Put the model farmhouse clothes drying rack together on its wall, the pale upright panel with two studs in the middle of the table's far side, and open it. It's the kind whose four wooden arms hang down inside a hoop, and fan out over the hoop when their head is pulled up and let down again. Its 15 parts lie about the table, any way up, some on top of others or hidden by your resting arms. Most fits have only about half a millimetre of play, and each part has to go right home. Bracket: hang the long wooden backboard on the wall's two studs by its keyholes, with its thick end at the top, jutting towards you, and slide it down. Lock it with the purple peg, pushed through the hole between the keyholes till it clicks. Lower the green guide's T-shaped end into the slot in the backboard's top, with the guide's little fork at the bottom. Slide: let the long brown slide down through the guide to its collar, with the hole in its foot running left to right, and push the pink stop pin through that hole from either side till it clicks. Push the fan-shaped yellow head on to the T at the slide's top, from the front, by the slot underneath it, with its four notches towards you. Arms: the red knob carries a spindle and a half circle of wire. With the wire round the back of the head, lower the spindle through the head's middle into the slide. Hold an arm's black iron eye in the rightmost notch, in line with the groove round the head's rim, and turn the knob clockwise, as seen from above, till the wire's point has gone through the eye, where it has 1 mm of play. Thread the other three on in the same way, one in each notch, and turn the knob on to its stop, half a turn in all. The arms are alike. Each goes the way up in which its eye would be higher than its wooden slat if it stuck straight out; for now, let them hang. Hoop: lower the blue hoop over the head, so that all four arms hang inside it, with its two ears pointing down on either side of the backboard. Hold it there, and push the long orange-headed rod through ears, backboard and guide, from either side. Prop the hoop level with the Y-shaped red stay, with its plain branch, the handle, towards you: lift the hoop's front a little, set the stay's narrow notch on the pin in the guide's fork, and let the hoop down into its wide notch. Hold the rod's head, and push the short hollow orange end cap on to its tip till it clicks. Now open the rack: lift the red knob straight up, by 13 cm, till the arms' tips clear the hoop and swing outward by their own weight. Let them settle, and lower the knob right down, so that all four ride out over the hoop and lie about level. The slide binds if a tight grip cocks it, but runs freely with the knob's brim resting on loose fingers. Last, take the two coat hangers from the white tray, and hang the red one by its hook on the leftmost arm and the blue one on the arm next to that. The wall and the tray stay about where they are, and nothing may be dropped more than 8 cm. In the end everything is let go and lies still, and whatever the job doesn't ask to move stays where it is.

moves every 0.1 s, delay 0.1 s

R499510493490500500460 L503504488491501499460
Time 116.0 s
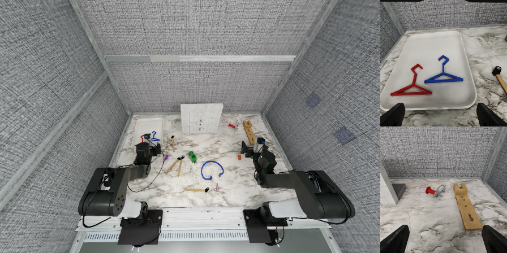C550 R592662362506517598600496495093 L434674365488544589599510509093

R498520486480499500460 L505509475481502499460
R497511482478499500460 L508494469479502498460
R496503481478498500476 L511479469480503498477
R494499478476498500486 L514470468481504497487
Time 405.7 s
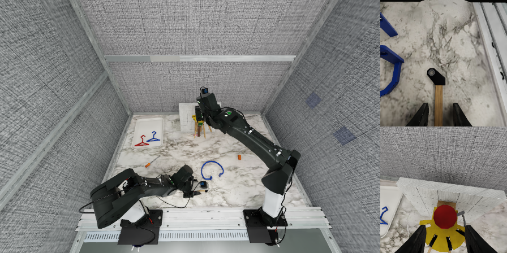C550 R514613383488550586599496516050 L513692298571571496494501400032

L503501502
L502501502
L502500502
L501500502
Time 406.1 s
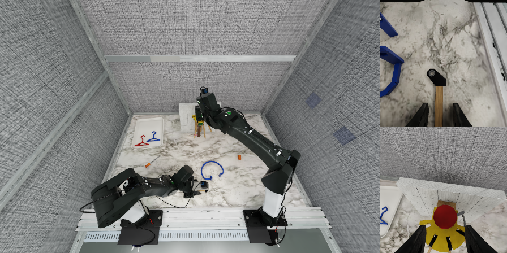C550 R514613383488550586599496516050 L513692298571571497494501400032

hold
L500500501500500500468
L500500500499500500468
L500500500499500501489
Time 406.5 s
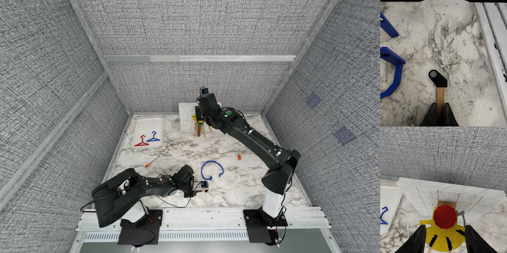C550 R514613383488550586599496516050 L514692299571571497495501400010

L500500500499500500492
L499500500499500500492
L499501499499500500492
hold
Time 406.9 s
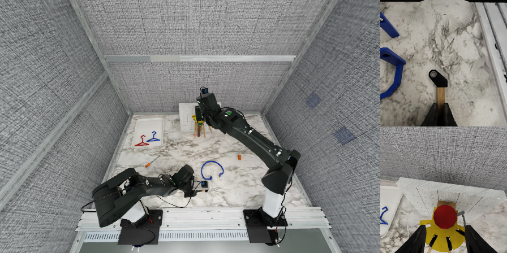C550 R514613383488550586599496516050 L514692299570571497495501400009

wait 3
R495496492497480501505 L495492501502500503492
R489493483495461501505 L490483503504500506492
R495488478496448501500 L486466520516499505492
R503478479499443503500 L485451539529498502492
R505481488503446504500 L479444557541495501492
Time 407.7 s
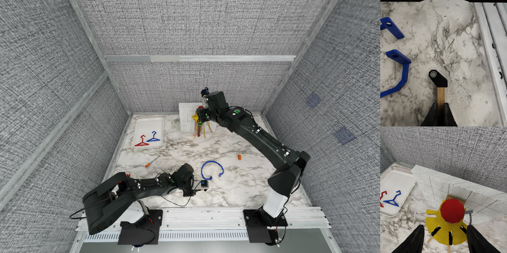C550 R516613381460555573587499549055 L512684302569572505495511401009

R502492496505450503500 L473443566548493503492
R499502502504461503500 L470443569551492504492
R498505506503471503500 L470440572553491504492
R495506502501481502500 L470435572555491503492
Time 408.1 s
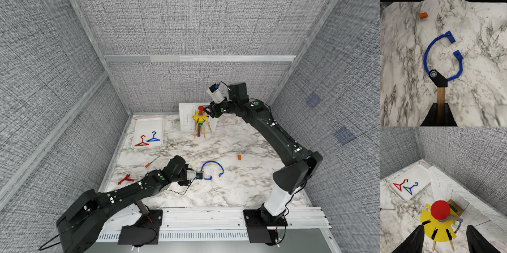C550 R520610384437551558567498574055 L505670319568564536502548412009

R494503497500487502500 L471429572556491501492
R494499493500491502500 L470427568556490501492
R496497494499493502500 L469429563555490501492
R497498496499495502500 L469435558552489502492
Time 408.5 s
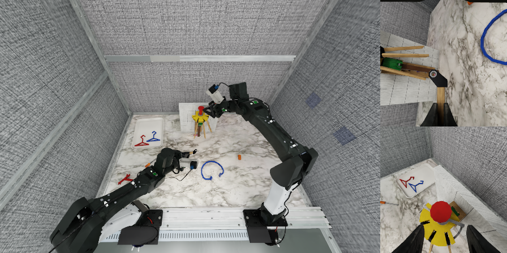C550 R519612384431550552559498581055 L496654340562540568507583445009

R498499497499496501500 L469439556549487503492
R500502498498497501500 L473445553542485503492
R501504499 L476447552538483502492
R501504500 L485451549532484501492
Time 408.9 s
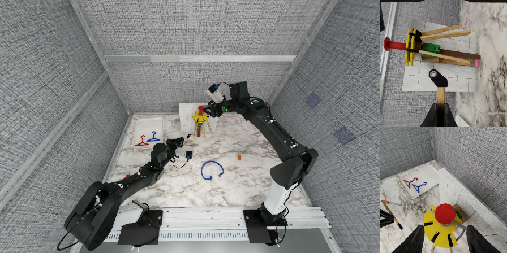C550 R518610384428549550556498583055 L488646358552516584506597478009

R500503500 L491452548528485499492
L496457536522488498492
L499465526517490497492
L500471515512493497492
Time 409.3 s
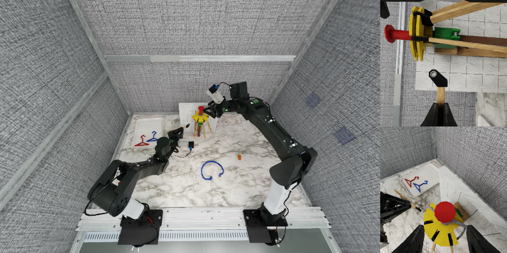C550 R519612383428550548556500583055 L487641372542501591505600496009

L502476510510494497492
L505479505508496498492
L507481504507497498492
L505482503506497498492
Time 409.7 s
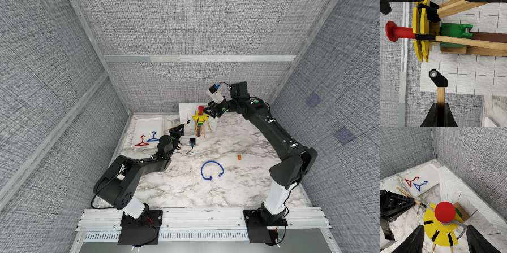C550 R519612383428550548556500583055 L489639375539497592505600501009

L503483503506497498492
L501485502506498498492
L500486502505498498492
L499485501505498498492
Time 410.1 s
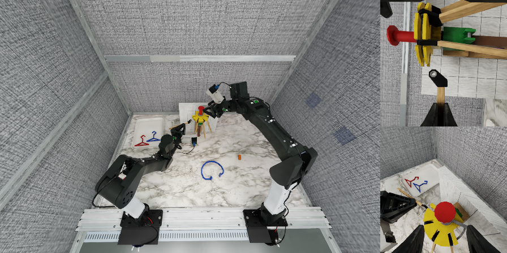C550 R519612383428550548556500583055 L490638376539497592505600501009

L499484501506498498492
L499484501506498498492
L499485501505498498492
L499489500504498498492
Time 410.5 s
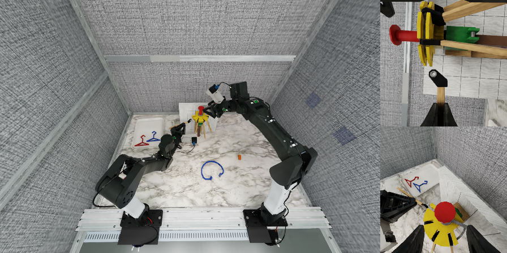C550 R519612383428550548556500583055 L490637376538494592506600504009

L499494500
L499497500
hold
hold
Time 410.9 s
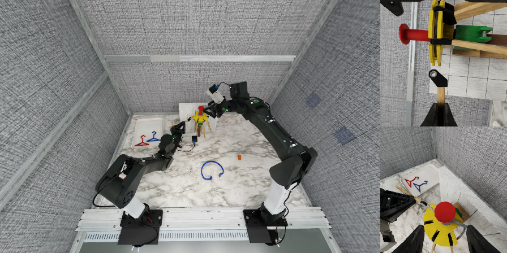C550 R519612383428550548556500583055 L490634376537491592507600507009

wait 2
L502501500
L505501501500501500492
L505502502
L505502502501501501492
L503502501
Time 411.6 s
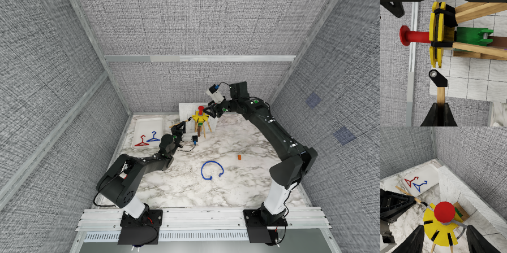C550 R519612384428550549556500583055 L491634377537491592507599507009

L503501501
L503500500
L502500500
hold
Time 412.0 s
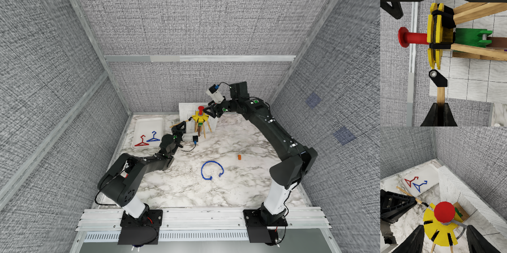C550 R519612384428550549556500583055 L491634377538490592507599508009

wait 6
L503501501
L505501502
L507500503
L506499503
L506499503
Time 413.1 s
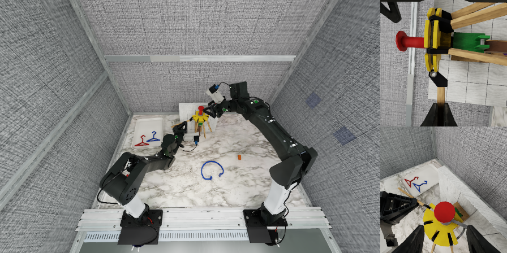C550 R519612384428550549556500583055 L493635377538490592507599508009

L506500503
L504501503
L501501502
L500502501
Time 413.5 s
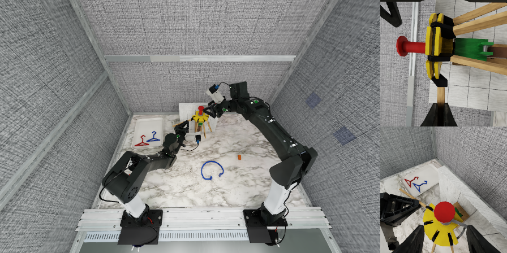C550 R519612384428550549556500583055 L495634378538490592507599508009

L499502501
L499502501
hold
L499502501
hold
L499502501
hold
L500502500
L500502500
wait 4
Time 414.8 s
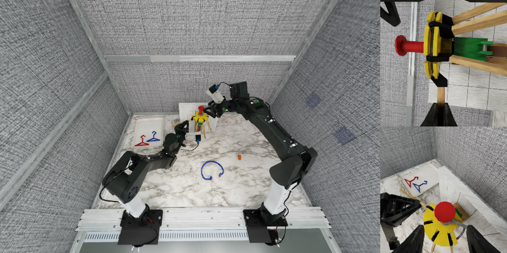C550 R519611384428550549556499583055 L495634378538490592507599508009

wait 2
R494504505
R487508510501501500500
R482512513
R479518513499500500500
R483516510
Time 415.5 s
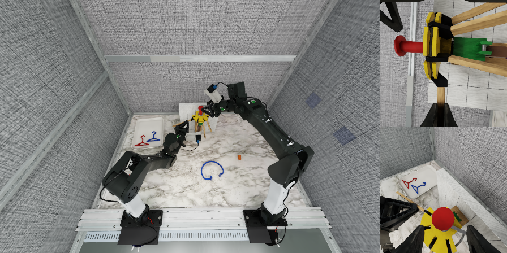C550 R515614386428549549556498583055 L495635378538490592506599508009

R489510508
R494504505
R496501502
R496501501
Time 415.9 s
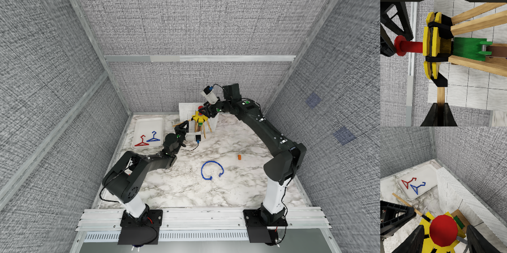C550 R513616388428550549556499583055 L495635378538490592506599508009

R496503501
R497504500
R497504500
R497504501
R498504501
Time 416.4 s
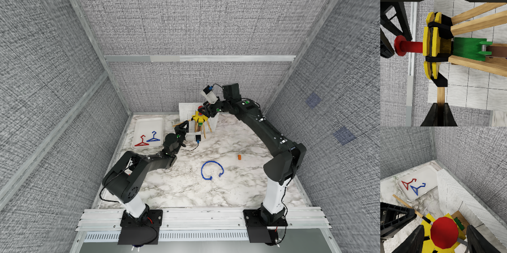C550 R512615388428549549556499583055 L495635378538490592506599508009

R499504501
hold
hold
R500499500500500500460
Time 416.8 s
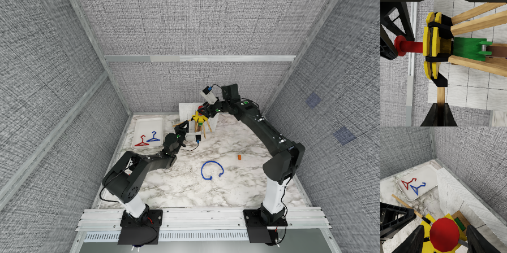C550 R512617388428550549556499583055 L495635378538490592506599508009

R500499500500500499460
R500499500500500500464
R500499499500500500467
R500499499500500500467
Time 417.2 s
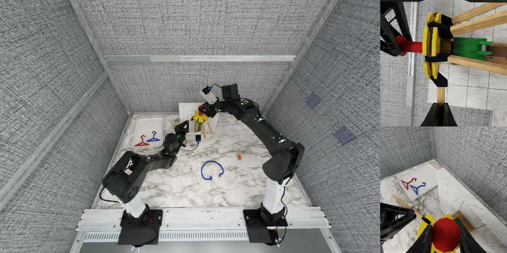C550 R512617388428550549556499583034 L495635378538490592506599508009

R500499499500500500467
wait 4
L499500500500500499509
hold
hold
hold
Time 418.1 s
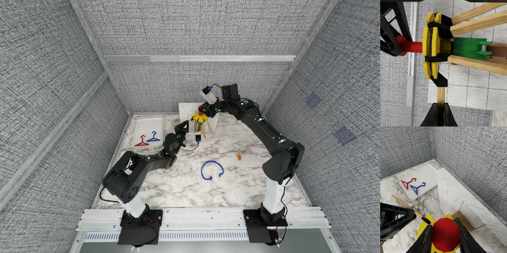C550 R512617388429550549556499583034 L495635378538490592506599508010

hold
hold
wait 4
R501500500500506500490
R501501500500513500490
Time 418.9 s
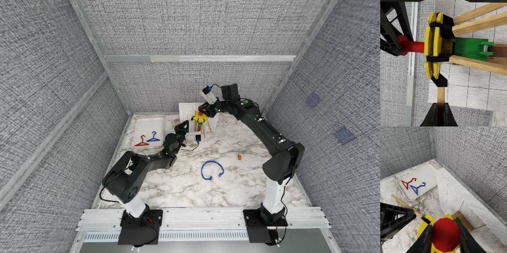C550 R512617388429550549557499582034 L495634378538490592507599508010

R502501500500518500490
R502501501500521500490
R503501501500522500490
R503501502499523501490
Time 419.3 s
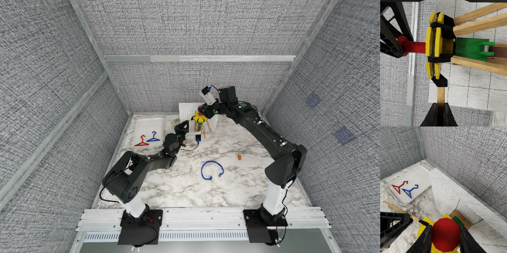C550 R512617388438550560569498572034 L495634378538490592508599508010

R504501501500523501490
R504501501499523502490
R505501501500523501490
R505501501500523501490
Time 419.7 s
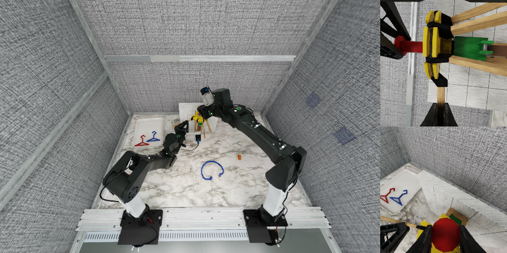C550 R512617389453551572583497556034 L495635378537490592507599508010

R506501501500523501490
R506501501500524502490
R506501501499524501490
R506501501499524501490
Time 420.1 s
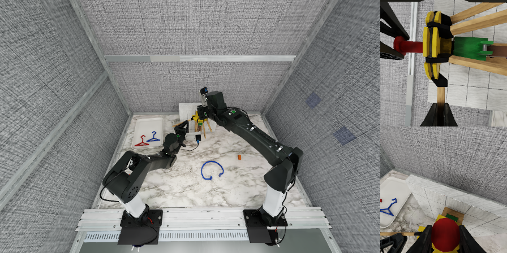C550 R512616389470549581593497537034 L495635378537490592507599508010

R505502501499518500490
R506502500499513500490 L502500499
R507502500500510501490 L504500498
R507502500500508500490 L504500498
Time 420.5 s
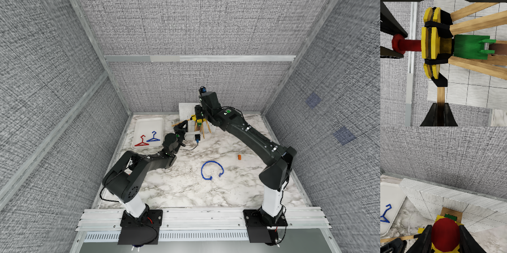C550 R512616389478550584596497527034 L494635379536490593508599508010

R507502501500508500490 L504500498
R507502501500508500490 L504500498
R507502501500507500490 L504500498
R507502501500506500490 L505500498
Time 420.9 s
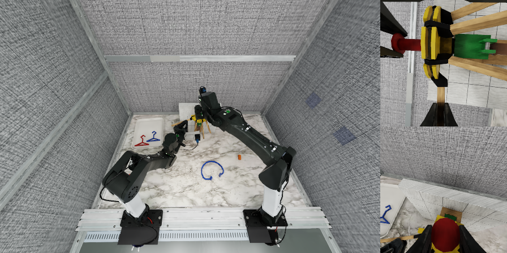C550 R512616388480550584597497524034 L493634379535490593508599508010

R506502502500505500490 L505500498
R506502502500504499490 L505500498
R506502502500503499490 L505500498
R506502502 L505501498
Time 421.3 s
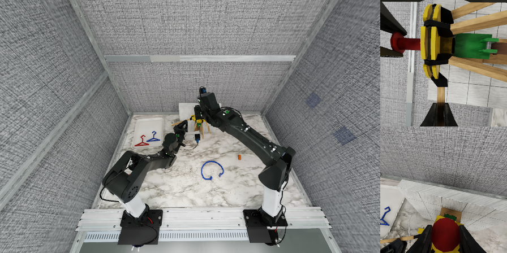C550 R512616388482550585597498522034 L493634379535490593508599508010

R505502502 L505500498
R505502502 L505500498
R505502502500502499518 L505500498500503501518
R505502502500502499518 L505500498500503501518
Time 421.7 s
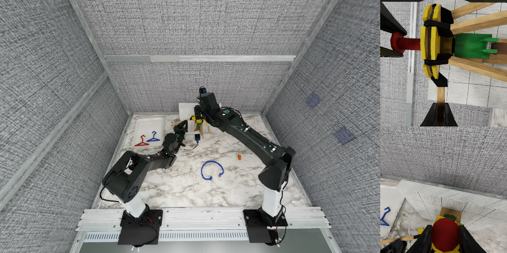C550 R512616388483550585598498521035 L494634379536490593508599508014

R503502501499500498516 L503500499500501501510
R492501499499493499500 L495501502
R489500499499491500500 L492501504500497500500
R489500499499491500500 L493501503500497500500
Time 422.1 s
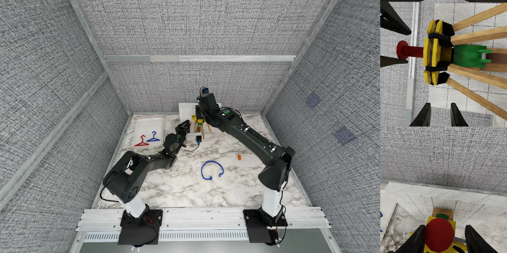C550 R515617389490550586599497514051 L497634378541490591507599508027

R490500499499492500500 L494501503500497500500
R491499499500494501500 L495501502
R493499500500496501500 L496500502
R495498500500497502500 L496500502
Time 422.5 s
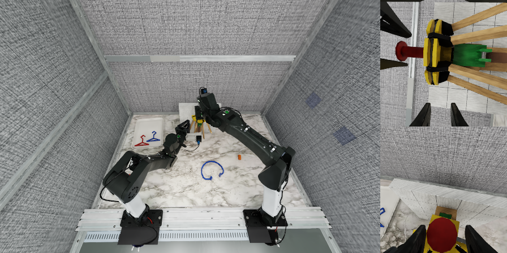C550 R513617388486551585598496519051 L496634378540490591507599508027

R497498501 L497500502
R498498501 L498500501
R499497501
R500497501
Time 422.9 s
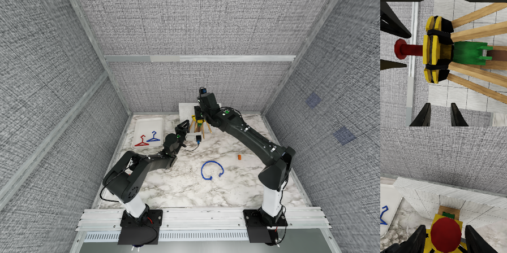C550 R513617388483551584598497521051 L496634378539490592507599508027

hold
hold
hold
hold
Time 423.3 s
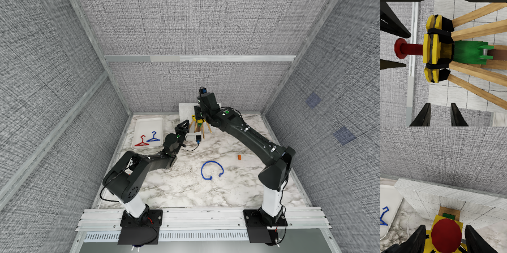C550 R513617388483551585598497521051 L496634378539490592507599508027

hold
hold
hold
hold
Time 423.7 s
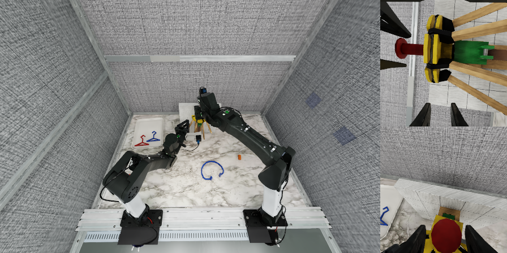C550 R512617388483551585598497521051 L496634378539490592507599508027

hold
hold
hold
hold
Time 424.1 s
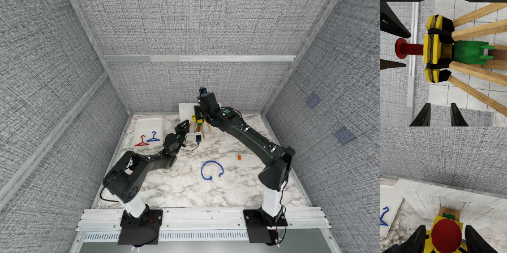C550 R512617388483550585598497521051 L496634378539490592507599508027

hold
hold
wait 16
R501497491 L498503501501499499530
R503493482499499499500 L496506501503498498530
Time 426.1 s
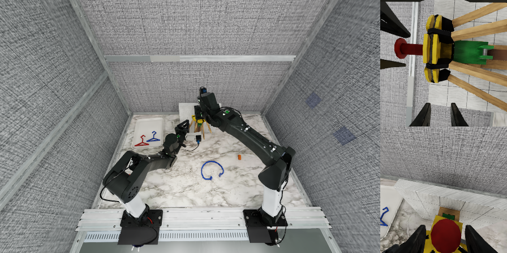C550 R513617388484550585598497521051 L496634378539489592507599509042

R503491478 L494514501502497498515
R505488476 L492519500502496498500
R502492480 L488519493501495498500
R501499485 L485518487500495497500
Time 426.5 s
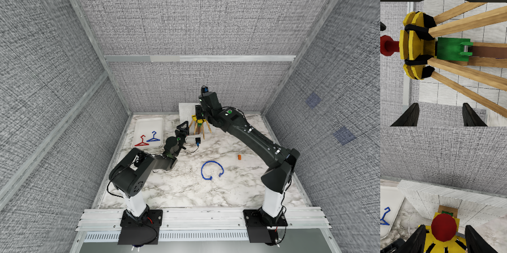C550 R514612385483549586598498520051 L494643378537491593506600507056

R501505490498499498500 L484523480492491496500
R501507491497499498500 L486529477486488494500
R501506491498498498500 L494530474478484492500
R500502492 L503526471473481490500
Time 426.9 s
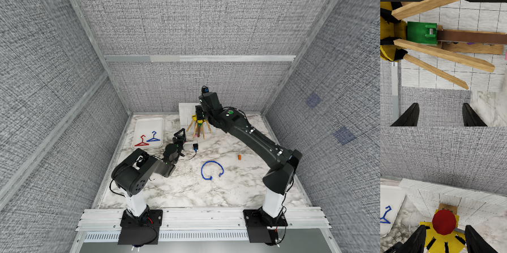C550 R514614384484551585598497520051 L490656371527504596506600494056

R500499494 L507517472473479488500
R499497497 L506517474472478488500
L504518478472478489500
R499502500 L503518477472478490500
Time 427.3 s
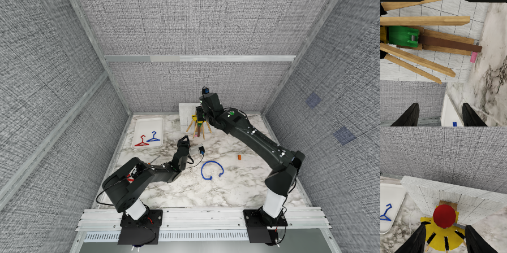C550 R514613382483550585598497521051 L496660362515526595520594471056

R499503501 L502517475473478491500
R499502501 L501517473473479491500
L501516471472478491472
L501518469470478491472
